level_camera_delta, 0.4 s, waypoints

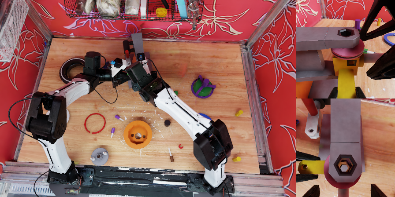R -24 735 403, -9 74 67, 99 -3 16, 65. L -81 763 429, 95 27 15, 15 0 -99, 20. Camera 890, -1 93 38, 100 1 0

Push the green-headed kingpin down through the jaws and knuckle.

R542464474485509504499 L500500500500500500480
